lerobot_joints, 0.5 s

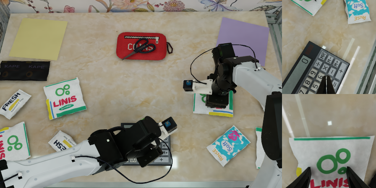R joints 8 114 75 -47 -3 -74, 370 -241 25, 8 8 -99, 99 -14 7, 60. L joints -61 90 53 -18 1 -1, 188 -38 96, 28 -50 -82, -87 -49 1, 0. Camera -8 1 864, 42 1 -91, 0 -100 -1
{"right_j1.pos": 8.2, "right_j2.pos": 114.0, "right_j3.pos": 75.3, "right_j4.pos": -46.6, "right_j5.pos": -3.4, "right_j6.pos": -73.6, "right_grip.pos": 66, "left_j1.pos": -61.5, "left_j2.pos": 90.0, "left_j3.pos": 53.0, "left_j4.pos": -18.3, "left_j5.pos": 0.6, "left_j6.pos": -1.5, "left_grip.pos": 0}

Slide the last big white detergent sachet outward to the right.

{"right_j1.pos": 5.5, "right_j2.pos": 110.7, "right_j3.pos": 78.9, "right_j4.pos": -59.2, "right_j5.pos": 0.1, "right_j6.pos": -76.1, "right_grip.pos": 66, "left_j1.pos": -51.6, "left_j2.pos": 82.8, "left_j3.pos": 44.3, "left_j4.pos": -15.7, "left_j5.pos": 0.6, "left_j6.pos": -0.4, "left_grip.pos": 0}
